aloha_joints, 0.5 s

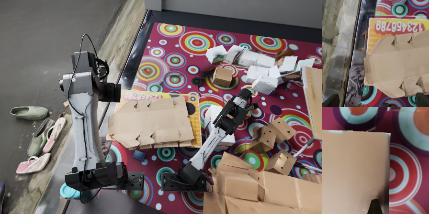R joints -38 161 124 -29 14 42, 444 -545 83, 16 -43 -89, -98 -15 -10, 0. L joints 13 76 98 -83 5 12, 276 191 506, 48 2 -87, 0 -100 -3, 92. Camera -116 -26 1067, 52 0 -85, 2 -100 2
[0.220, 1.332, 1.713, -1.450, 0.086, 0.204, 1.00, -0.660, 2.815, 2.166, -0.507, 0.243, 0.733, 0.00]

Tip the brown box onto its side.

[0.220, 1.332, 1.713, -1.450, 0.086, 0.204, 1.00, -0.674, 2.803, 2.115, -0.470, 0.234, 0.728, 0.00]
